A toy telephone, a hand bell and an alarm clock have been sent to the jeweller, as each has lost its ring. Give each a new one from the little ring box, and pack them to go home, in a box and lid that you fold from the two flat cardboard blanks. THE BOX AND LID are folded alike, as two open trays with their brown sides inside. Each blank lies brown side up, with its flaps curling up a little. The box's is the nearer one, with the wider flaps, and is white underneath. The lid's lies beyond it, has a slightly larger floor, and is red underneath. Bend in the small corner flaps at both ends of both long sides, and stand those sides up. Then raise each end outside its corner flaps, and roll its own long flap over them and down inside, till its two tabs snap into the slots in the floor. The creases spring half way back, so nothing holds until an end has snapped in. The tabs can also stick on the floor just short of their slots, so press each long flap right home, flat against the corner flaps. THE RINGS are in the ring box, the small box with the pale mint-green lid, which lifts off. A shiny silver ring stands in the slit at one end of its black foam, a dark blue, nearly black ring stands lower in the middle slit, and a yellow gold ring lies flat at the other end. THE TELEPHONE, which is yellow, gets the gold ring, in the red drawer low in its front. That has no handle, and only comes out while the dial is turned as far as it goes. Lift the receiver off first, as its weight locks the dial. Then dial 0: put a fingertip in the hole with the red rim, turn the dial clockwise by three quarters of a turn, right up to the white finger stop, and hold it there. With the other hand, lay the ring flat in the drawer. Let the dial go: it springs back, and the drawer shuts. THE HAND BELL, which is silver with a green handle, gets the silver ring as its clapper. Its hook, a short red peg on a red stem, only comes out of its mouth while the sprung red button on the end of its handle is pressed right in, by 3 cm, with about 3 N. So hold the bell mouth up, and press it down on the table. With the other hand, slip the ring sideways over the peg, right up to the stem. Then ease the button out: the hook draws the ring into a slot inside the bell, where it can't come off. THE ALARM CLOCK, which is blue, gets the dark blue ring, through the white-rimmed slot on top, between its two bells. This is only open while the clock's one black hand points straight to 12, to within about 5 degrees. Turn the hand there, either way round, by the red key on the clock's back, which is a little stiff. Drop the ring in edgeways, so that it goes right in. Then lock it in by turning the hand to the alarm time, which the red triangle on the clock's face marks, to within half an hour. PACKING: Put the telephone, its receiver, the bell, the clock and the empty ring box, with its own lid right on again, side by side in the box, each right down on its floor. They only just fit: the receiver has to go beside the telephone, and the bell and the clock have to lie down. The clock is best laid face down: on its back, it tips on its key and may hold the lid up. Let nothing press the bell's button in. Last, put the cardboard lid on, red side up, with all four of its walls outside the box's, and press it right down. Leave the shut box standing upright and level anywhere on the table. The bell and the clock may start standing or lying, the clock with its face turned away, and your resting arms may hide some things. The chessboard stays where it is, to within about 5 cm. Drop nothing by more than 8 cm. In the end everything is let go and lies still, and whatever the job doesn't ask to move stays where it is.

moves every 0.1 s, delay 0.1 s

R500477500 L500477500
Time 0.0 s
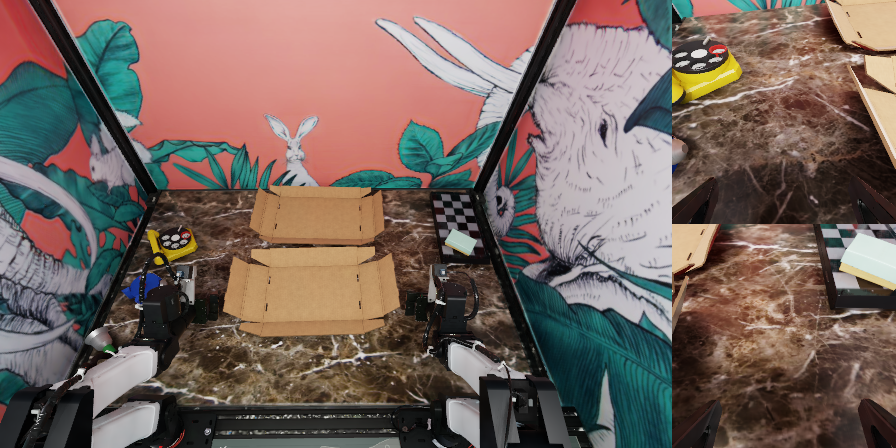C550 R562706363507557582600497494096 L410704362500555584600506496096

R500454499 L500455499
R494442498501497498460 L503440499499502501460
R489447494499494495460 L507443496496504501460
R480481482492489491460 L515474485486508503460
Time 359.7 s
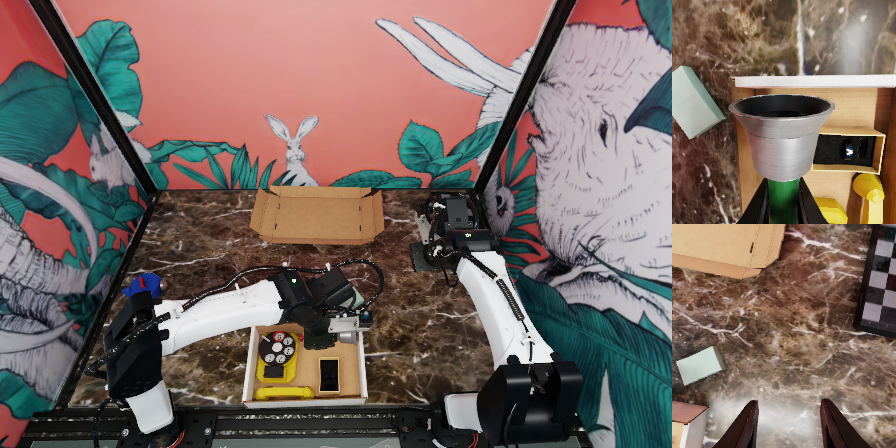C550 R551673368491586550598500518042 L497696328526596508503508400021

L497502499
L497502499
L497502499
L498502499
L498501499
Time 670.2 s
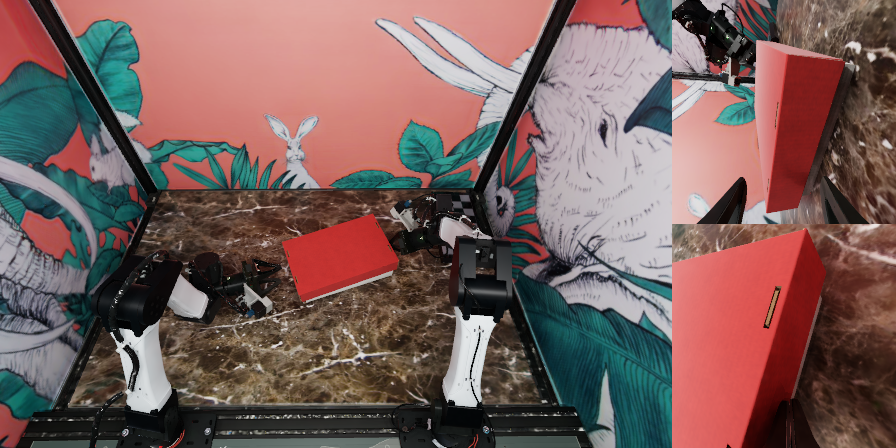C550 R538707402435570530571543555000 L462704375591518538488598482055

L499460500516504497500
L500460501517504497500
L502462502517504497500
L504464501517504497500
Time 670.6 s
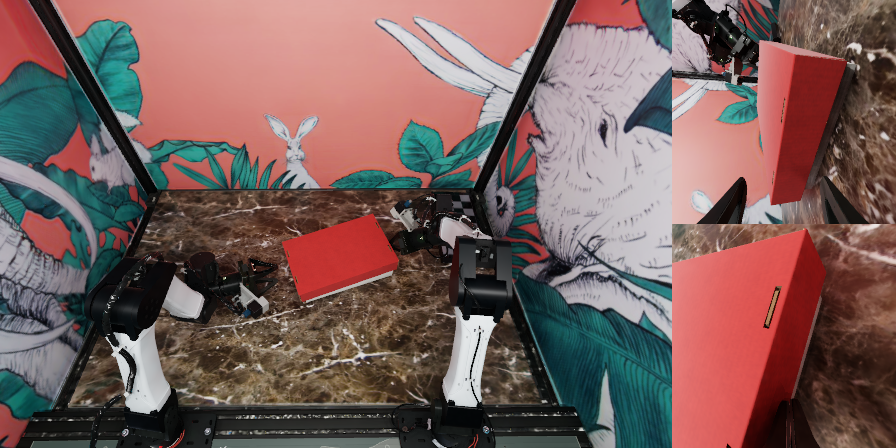C550 R538707402435570530571543555000 L460702374591518538488598482055

L505465502516504497500
L505465502517504497500
L505464503517504497500
L505464503517504497500
L505464503517504497500
L505465503517504497500
L504465504517504498500
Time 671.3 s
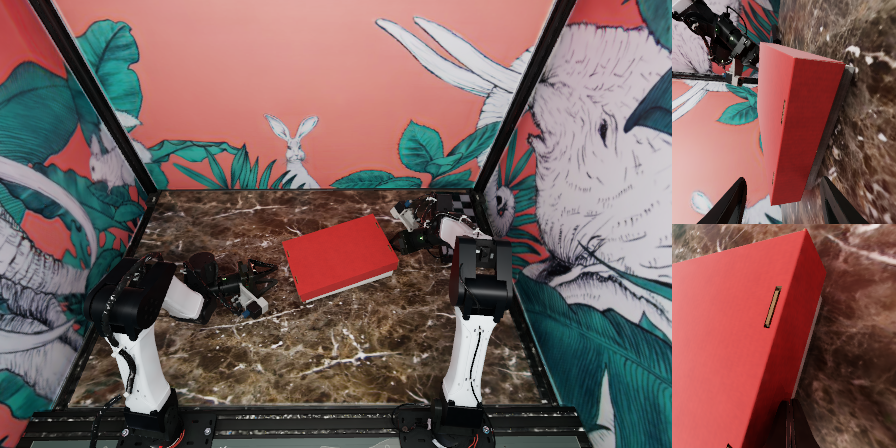C550 R538707402434569530571544555000 L460702373591518537488598482055

L504467504516503498500
L504470505515502498500
L503472505514502498500
L503473505513502498500
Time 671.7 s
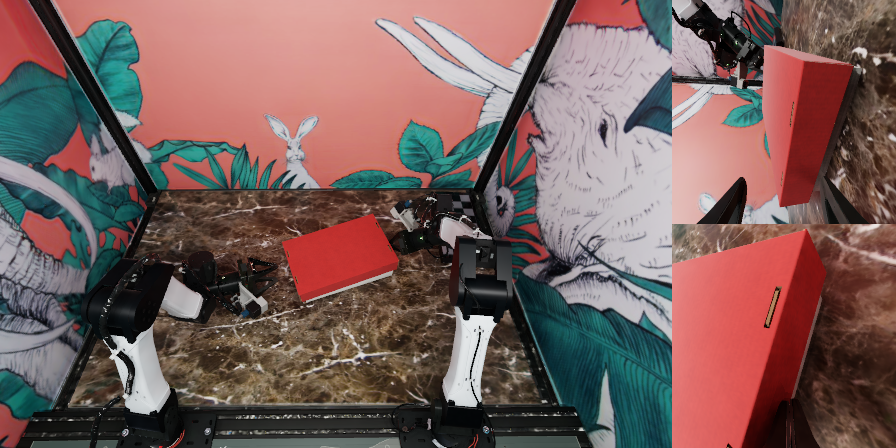C550 R538707402434569530571544555000 L460700373592516537488598485055

L503473505513502498500
L503473505513502498500
L503473505513502498500
L503473505513502498500
L503475505513502498500
L503482504510501499500
L502490502506501499500
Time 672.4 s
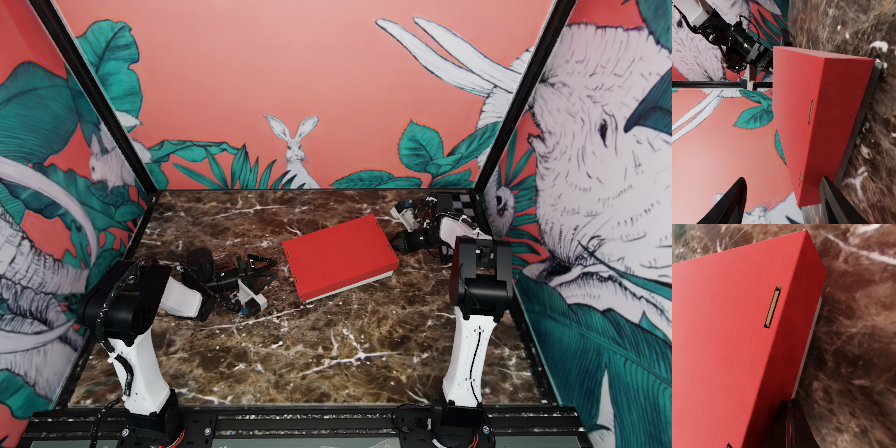C550 R538707402434569530571544555000 L461695374592513536489599492055

L501495501504501500500
L501496501503500500500
L501496501
L501496501
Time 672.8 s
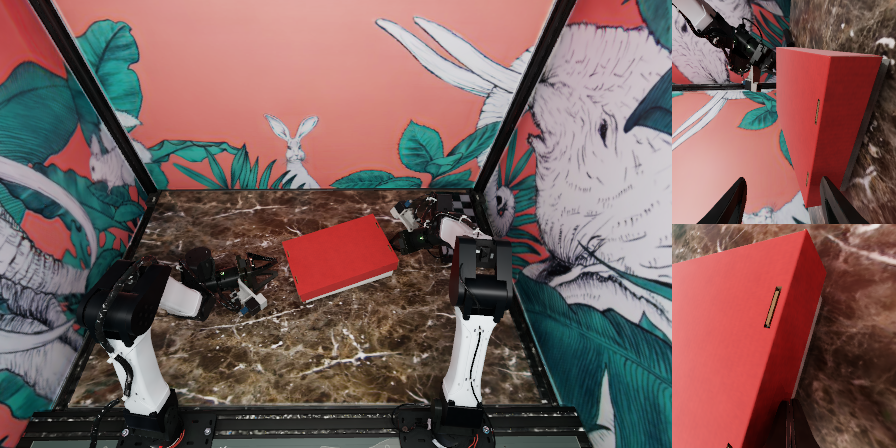C550 R538707402434569530571544555000 L461695374593512536489599495055

L501496501
L501497501
L501497501
L501498501
L501498501
L501498501
L501497501
L501498501
L501498501
L501498501
L500498501
L500498502
R505495502 L495491502494498501500
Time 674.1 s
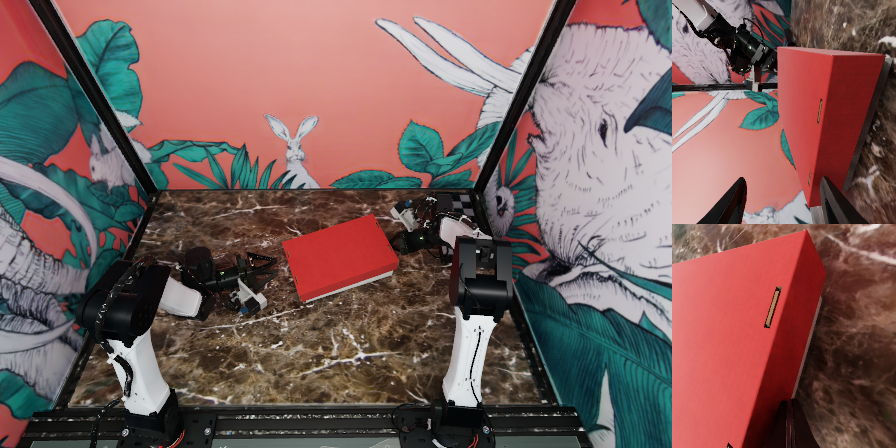C550 R538707402434569530571544555000 L461694374593511536490599495055

R510489503500499500500 L491484502486497502500
R512480505 L487479502479495504500
R514475507 L485482502474494505500
R507470504502500496500 L485495498470494505500
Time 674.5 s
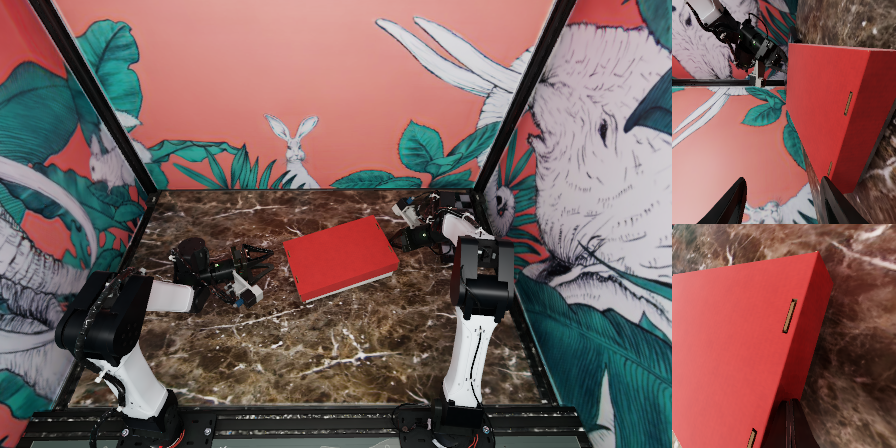C550 R538703402432568528569547555000 L459685375592514538489599490055

R499468499501501494500 L486505496468494506500
R497468497501502492500 L488511495470494505500
R487472498502505486500 L488507495471494505500
R478480498503508480500 L487502495472494505500
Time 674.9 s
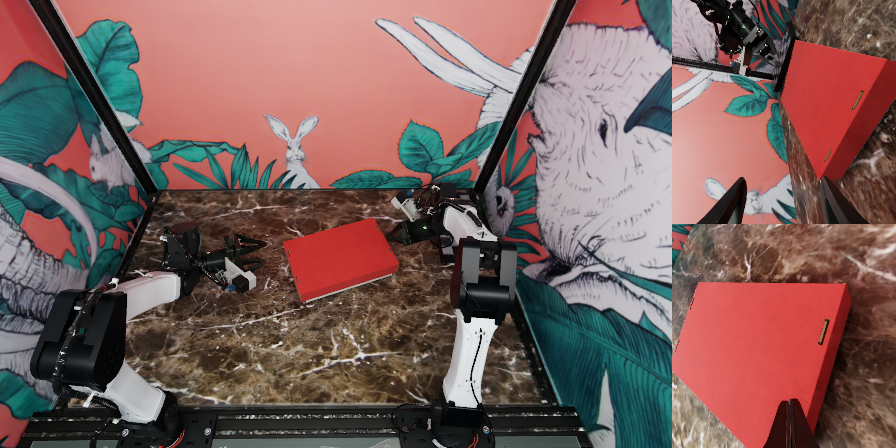C550 R536694400431567525567549556000 L455680376589526537486594468055

R481492500502510479500 L488499496476494504500
R482500500501513477500 L488497495476494504500
R486506504502516475500 L488498493475493504500
R492506507502516476500 L489499494476494504500
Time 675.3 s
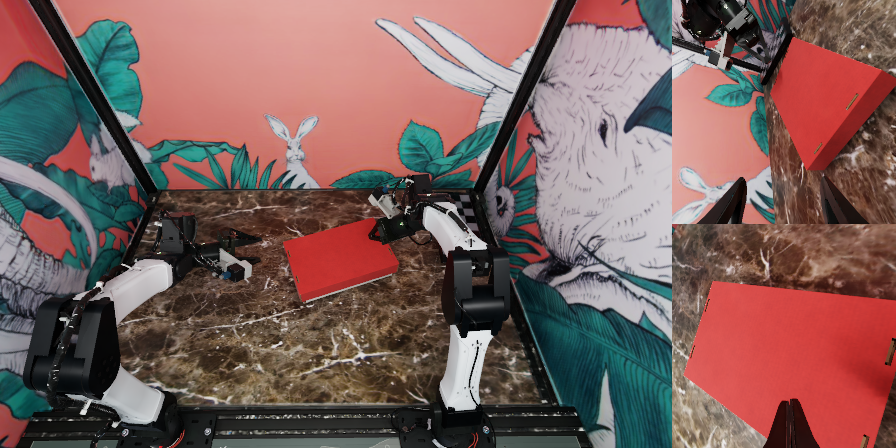C550 R522689395440576525573540555000 L452676376586535536485586450055

R488502507504517475500 L492502494482495503500
R487498508505517474500 L495506493486497502500
R491494511507517476500 L497509493490497501500
R489491511508517476500 L497506496493498500500
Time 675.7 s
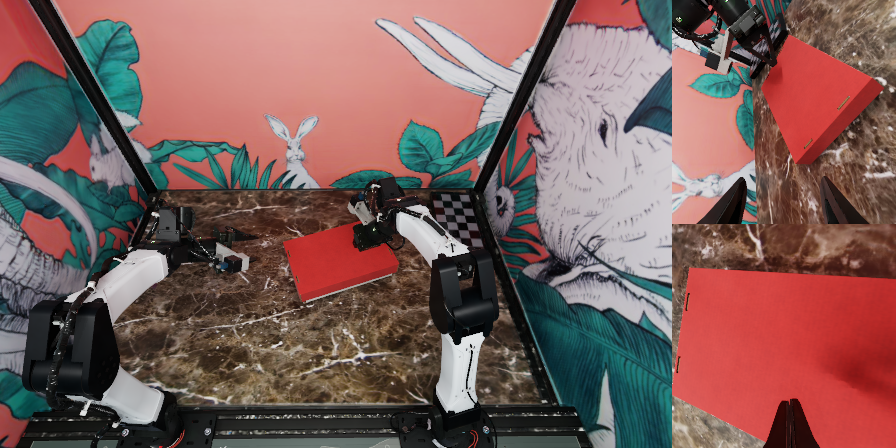C550 R510692391456586525583528549000 L450675375584542534485578440055

R489494512507518475500 L498504498495498500500
R496497513506517478500 L498504498495498500500
R502514514505515481500 L498503498495498500500
R513531514503514483500 L498503498495498500500
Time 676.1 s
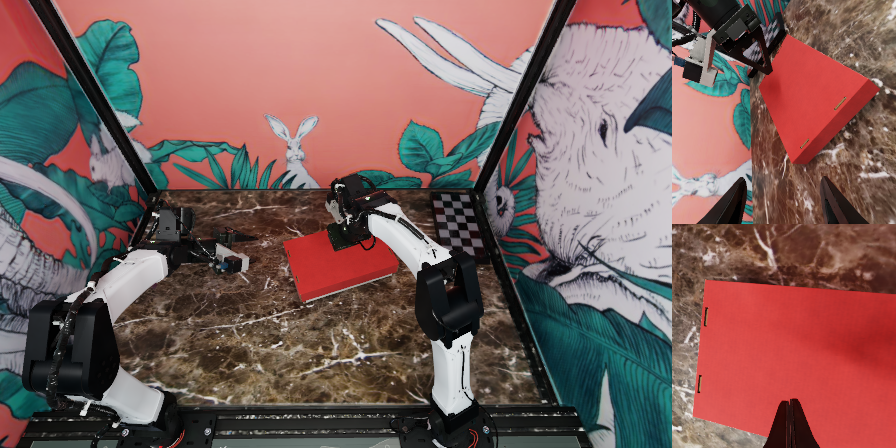C550 R499688389470590530588514545000 L450675375584543534485577438055

R519532516503512485500 L498503498495498500500
R519532517504510487500 L498503498496499500500
R516527518506507490500 L498503498496499500500
R513523519507506492500 L498503498496499500500
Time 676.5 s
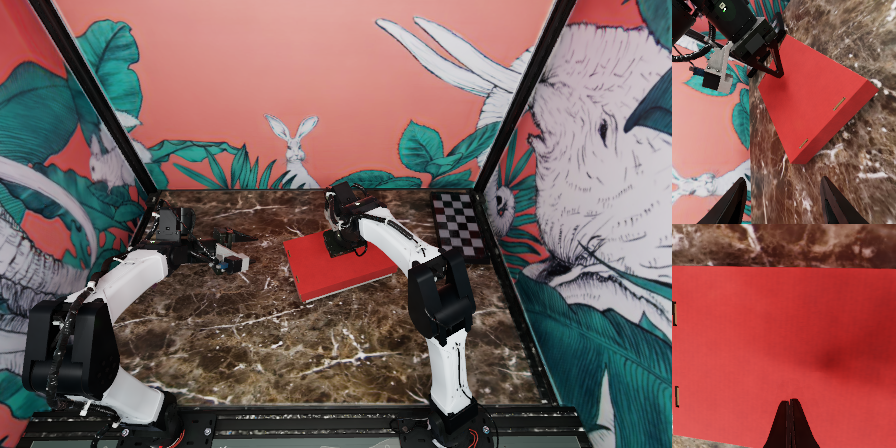C550 R500695388479593529592509539000 L450676375584543533485577438055

R512521520508505492500 L498502499496499500500
R511519521508505493500 L498502499497499500500
R511518520507505493500 L498502499497499500500
R511518519507505493500 L499502499497499500500
